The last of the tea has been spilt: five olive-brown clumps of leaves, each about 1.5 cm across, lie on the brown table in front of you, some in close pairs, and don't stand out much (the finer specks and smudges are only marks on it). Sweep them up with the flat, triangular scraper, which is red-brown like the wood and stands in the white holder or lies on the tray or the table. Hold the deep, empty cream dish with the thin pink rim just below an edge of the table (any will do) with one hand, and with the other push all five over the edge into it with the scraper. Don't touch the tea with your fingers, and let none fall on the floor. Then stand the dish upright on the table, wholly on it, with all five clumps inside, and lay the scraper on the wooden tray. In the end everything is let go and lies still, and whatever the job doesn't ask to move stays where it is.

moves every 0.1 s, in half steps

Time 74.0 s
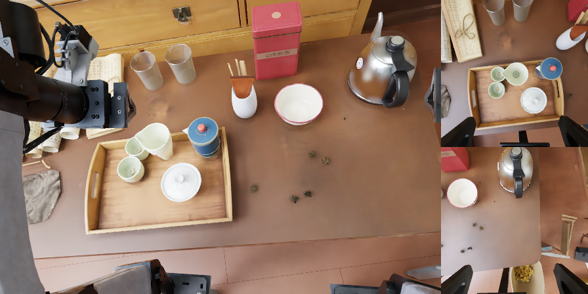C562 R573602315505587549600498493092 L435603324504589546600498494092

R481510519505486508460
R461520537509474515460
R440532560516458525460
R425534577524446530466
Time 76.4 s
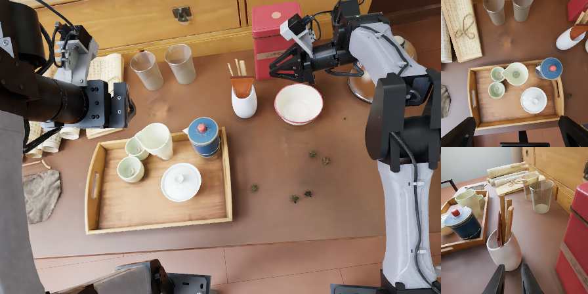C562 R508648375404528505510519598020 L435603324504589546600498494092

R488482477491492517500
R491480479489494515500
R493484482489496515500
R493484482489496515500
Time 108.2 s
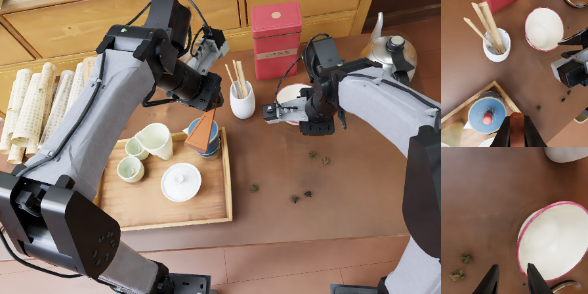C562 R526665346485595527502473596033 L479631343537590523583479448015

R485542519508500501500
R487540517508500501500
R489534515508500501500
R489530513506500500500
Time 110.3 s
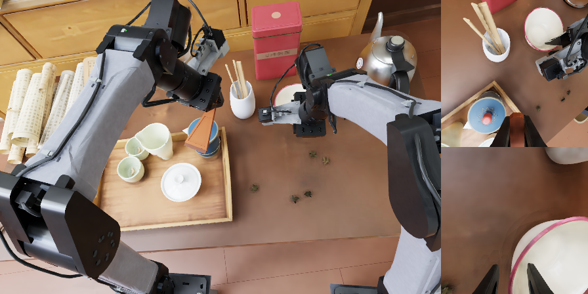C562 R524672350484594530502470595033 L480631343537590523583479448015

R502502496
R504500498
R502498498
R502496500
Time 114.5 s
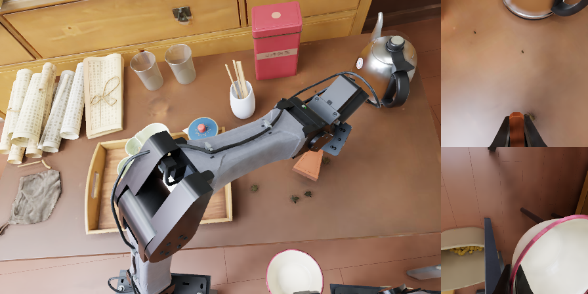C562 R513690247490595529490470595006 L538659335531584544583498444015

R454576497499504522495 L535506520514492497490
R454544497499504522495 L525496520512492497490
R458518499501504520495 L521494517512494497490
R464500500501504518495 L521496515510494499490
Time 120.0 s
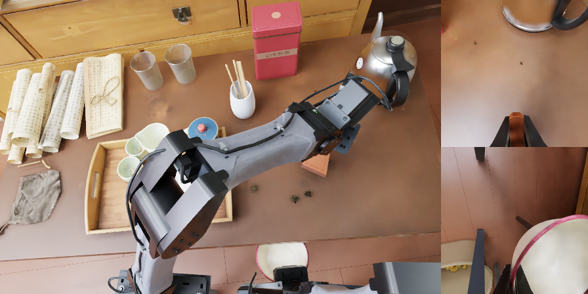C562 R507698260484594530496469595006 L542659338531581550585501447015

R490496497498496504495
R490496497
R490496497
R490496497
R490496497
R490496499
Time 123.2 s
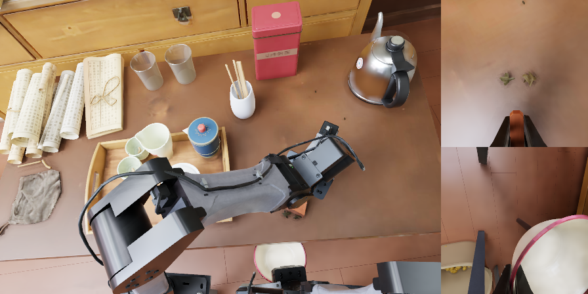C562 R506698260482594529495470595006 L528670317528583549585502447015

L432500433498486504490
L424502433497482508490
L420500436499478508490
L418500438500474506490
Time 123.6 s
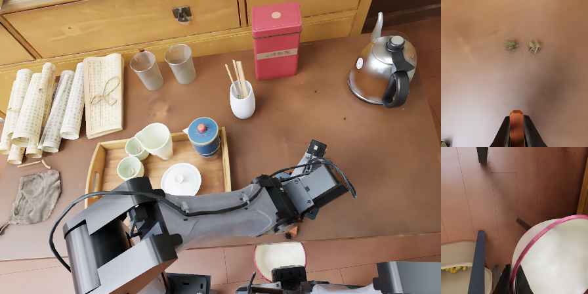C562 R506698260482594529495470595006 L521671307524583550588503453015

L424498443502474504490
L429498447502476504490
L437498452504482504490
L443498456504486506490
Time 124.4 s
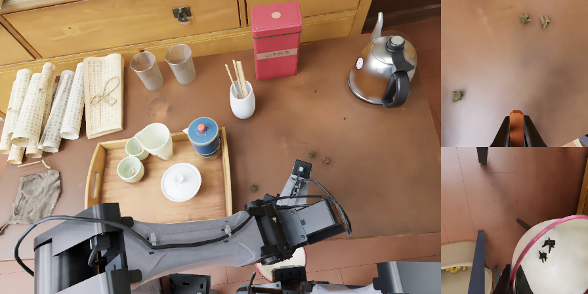C562 R506698260482594529495470595006 L514668297519583552593503462015

L530422562504502494490
L542432593506504496490
L555462612504512502490
L566498615499520508490
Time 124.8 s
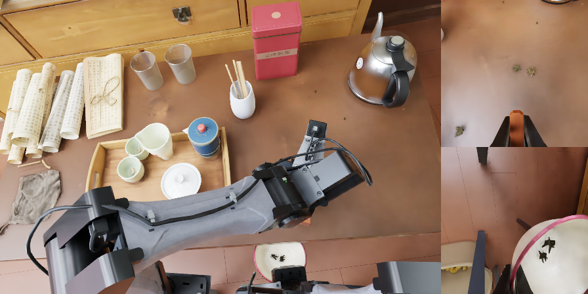C562 R506698260482594529495470595006 L525655314523579557594498465015

L575518613495526510490
L585514614496528506490
L592502618498530502490
L592498616500530500490
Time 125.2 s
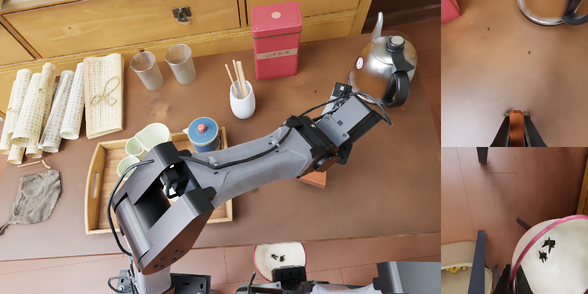C562 R506698260482594529495470595006 L539657335526580555591500458015

L587504614498530502490
L577512607496528506490
L560518588493526508490
L545520569491524509490
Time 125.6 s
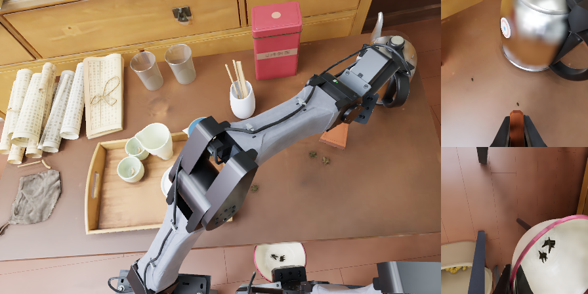C562 R506698260482594529495470595006 L554656355533577555586499450015

L518522529489518511490
L500520504489514511490
L485522485489512511490
L487518487491510507490
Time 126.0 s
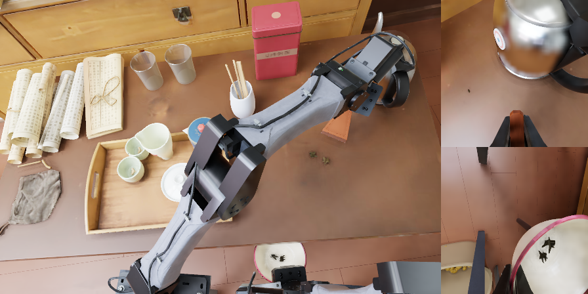C562 R506698260482594529495470595006 L556657358533579552584500446015

L491514491494508506490
L492512493494506504490
L490512493494506504490
L492512495496506504490
L492512495496506504490
L492510495496506504490
L492512495496506504490
L492512495496506504490
L492512495496506504490
L492512495494506504490
L492512495494506504490
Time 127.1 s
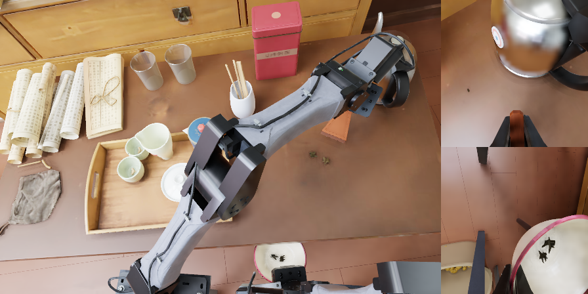C562 R506698260482594529495470595006 L556658358533580551584500445015

L492510495496504504490
L492508497
L492508497
L492508497
L492508499
L492508499
L492508497
L492508497
L492510497
L492508499
L490518499502504496490
L488528501507506492490
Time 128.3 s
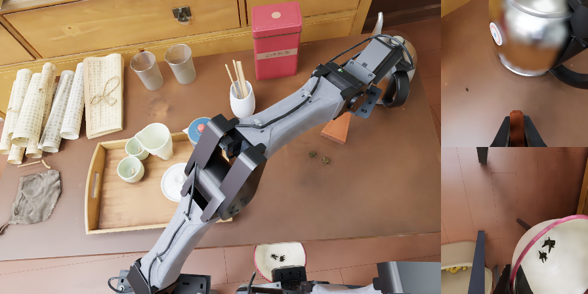C562 R506698260482594529495470595006 L555662357532581550583501445015

L486536499509506491490
L496504504513504485490
L508460507517502479490
L504460498515502483490
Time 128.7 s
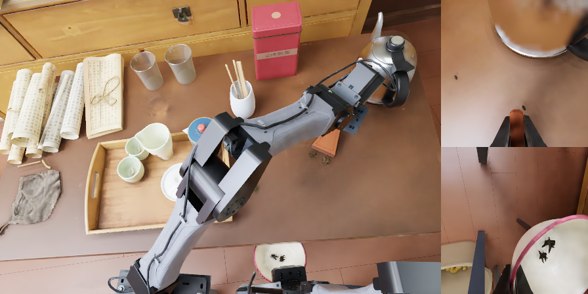C562 R506698260482594529495470595006 L552671355532581550583502444015

L493464483513500487490
L482468471511496489490
L467474456509496493490
L466476446507496492490
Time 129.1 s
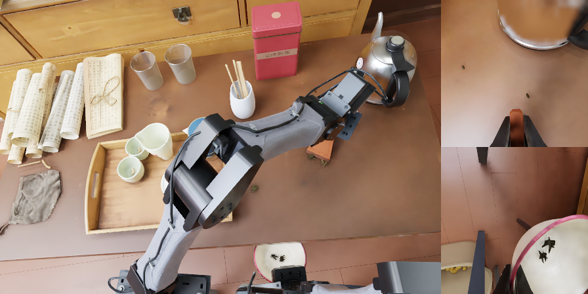C562 R506698260482594529495470595006 L548671351533579552583502445015

L466474440507496492490
L466470440507496490490
L466470440507494490490
L464468441507492488490
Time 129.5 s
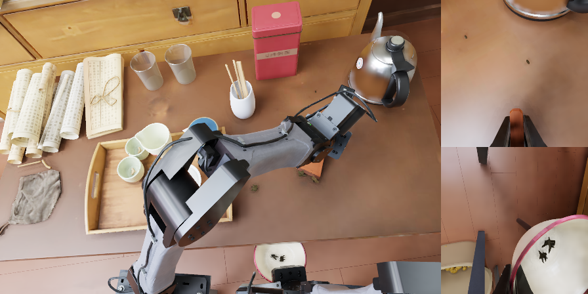C562 R506698260482594529495470595006 L541672340532579552584502445015

L466466444507492488490
L464466445507490488490
L464466445507490488490
L464466445509488489490
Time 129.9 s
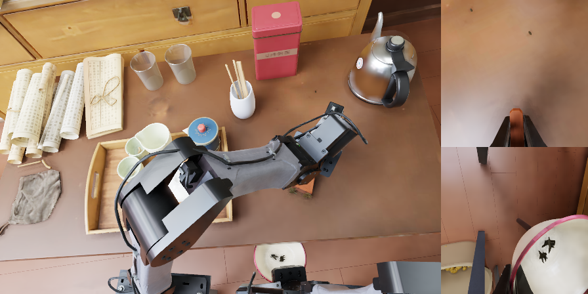C562 R506698260482594529495470595006 L534672331530580552585502448015

L464468445509488489490
L463468447509486487490
L458472445507486488490
L454476445507484492490
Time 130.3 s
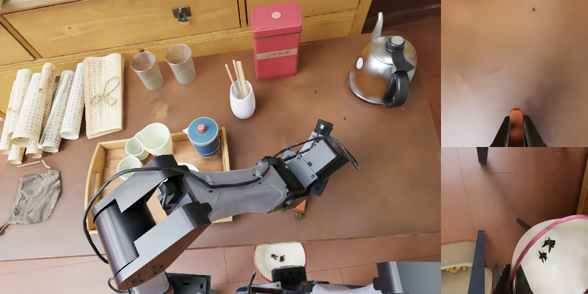C562 R506698260482594529495470595006 L528672322529579554587502451015

L448482440504484496490
L440490438502482500490
L436492438502480500490
L434494439502478500490
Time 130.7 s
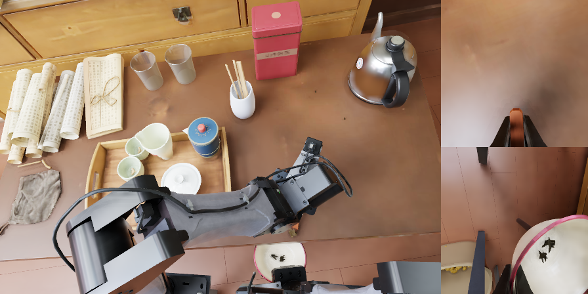C562 R506698260482594529495470595006 L521672311526579556590502456015

L438492442504480500490
L442492444504480500490
L447492450504484500490
L451494455504486500490
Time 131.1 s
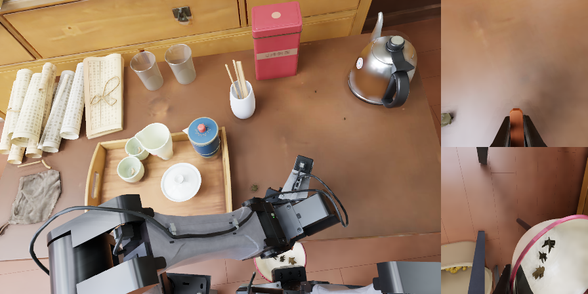C562 R506698260482594529495470595006 L516672302523579557592501461015

L466480470502490498490
L481464481502492498490
L490446501
L497430514502496500490
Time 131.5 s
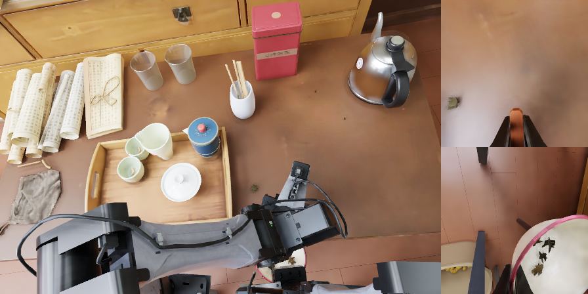C562 R506698260482594529495470595006 L515669299522579557593501463015

L491422547502490498490
L473424574502482500490
L435450602500466504490
L413472608500460506490
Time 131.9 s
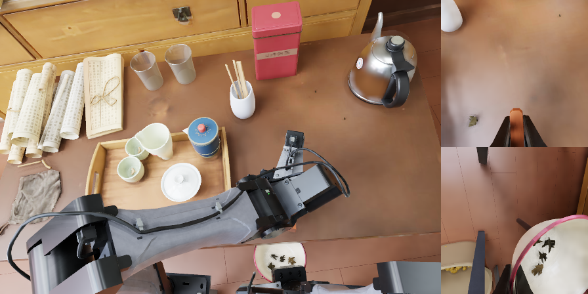C562 R506698260482594529495470595006 L512659313516577561597498477015

L402490610498456506490
L400498610498454506490
L406500612496452506490
L408502612496452506490
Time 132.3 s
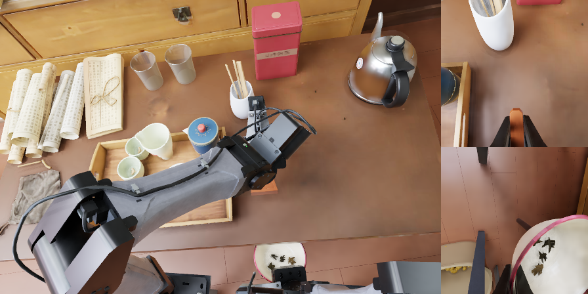C562 R506698260482594529495470595006 L498658333499578563600499503015

L419500595498458504490
L429500577498462504490
L451500541498476504490
L471500516498486504490
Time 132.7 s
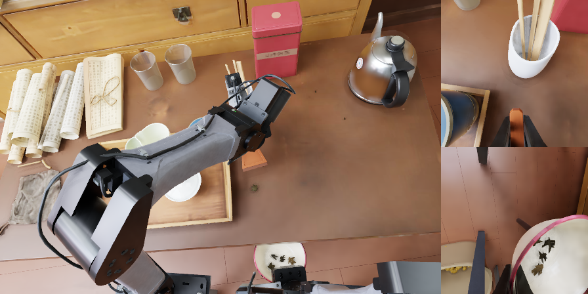C562 R506698260482594529495470595006 L489658346488578561598499520015

L480500499500492504490
L484500495500494504490
L484498495500494504490
L484498497500494504490
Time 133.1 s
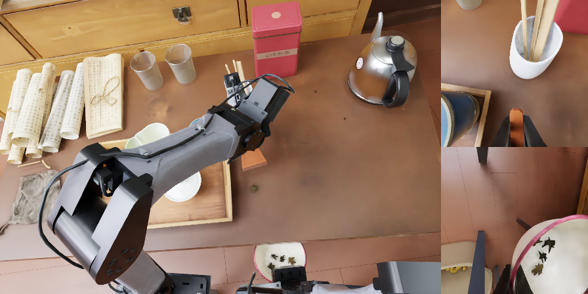C562 R506698260482594529495470595006 L489658346488579561598499521015

L484498497500494506490
L484498495500496506490
L484498497500496506490
L484498497500496504490
L486498497500496504490
L484498497500496504490
L484498497500496504490
L484498497500496504490
L484498497500496504490
L486498497500496504490
L486498497500496504490
L486498497
L488498497
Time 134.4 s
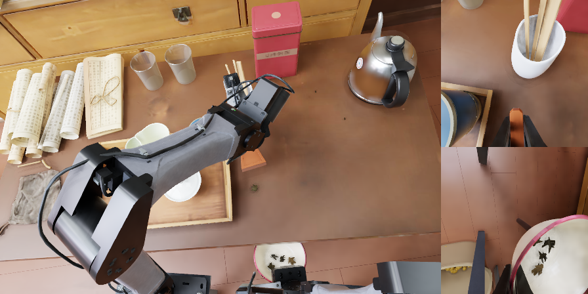C562 R506698260482594529495470595006 L488658345487579560598500522015

L488498497
L488498497
L488498497
L488498497
L488498497
L490498497
L492498497
L494498498
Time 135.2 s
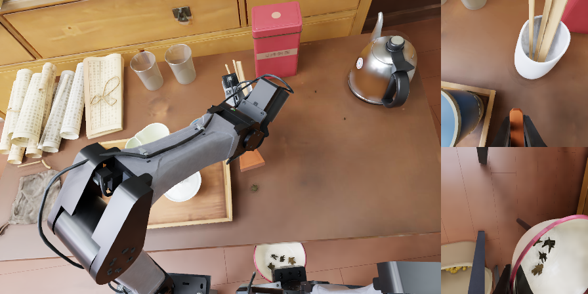C562 R506698260482594529495470595006 L488658345486579560597500523015

L496498498
hold
L500518500504502500490
L504538502510502503490
L508556501512506503490
L518562503512508501490
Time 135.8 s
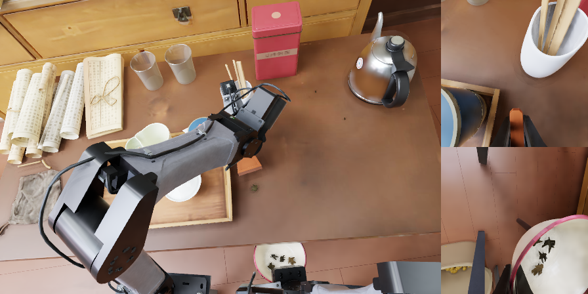C562 R506698260482594529495470595006 L485664345483577561597502524015

L524556506510508497490
L530546502510508495490
L525526482506508498490
L519512461502506502490
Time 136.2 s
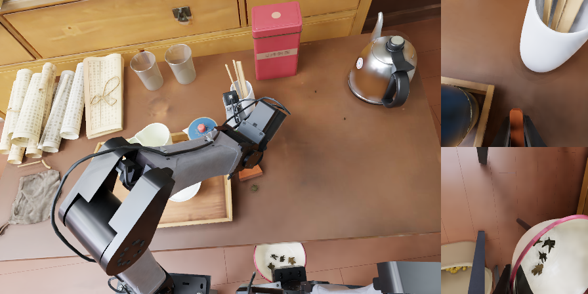C562 R506698260482594529495470595006 L486670344484576563597501523015

L516506443502502502490
L513502433502496500490
L509500422502492500490
L506502418500490500490
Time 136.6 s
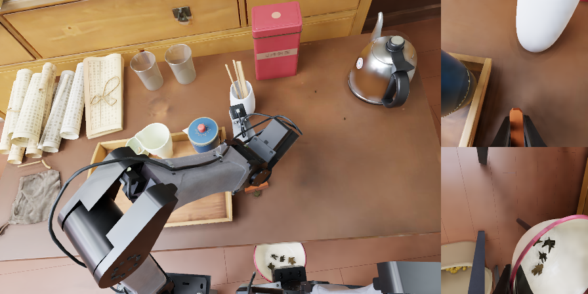C562 R506698260482594529495470595006 L489671335483575564597502523015

L502502418500488500490
L500502418500488500490
L502502418500490500490
L502500416500492500490
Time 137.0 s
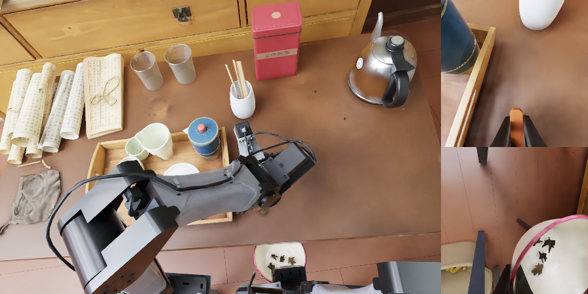C562 R506698260482594529495470595006 L492671325482575563596500527015

L502500418500494502490
L503502420
L505502422500498504490
L507502422
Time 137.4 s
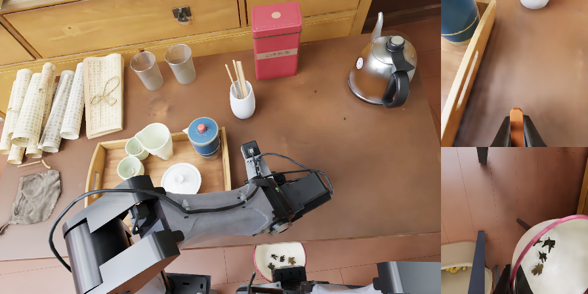C562 R506698260482594529495470595006 L496671312483575564596499527014

L511498431500500502490
L512496441
L509486455502498500490
L509476462
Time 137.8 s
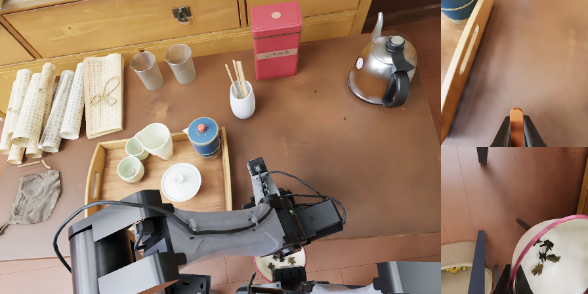C562 R506698260482594529495470595006 L499671304485576564596498526014

L497464482
L490452497498500506490
L477428520498496506490
L468408534496492504490
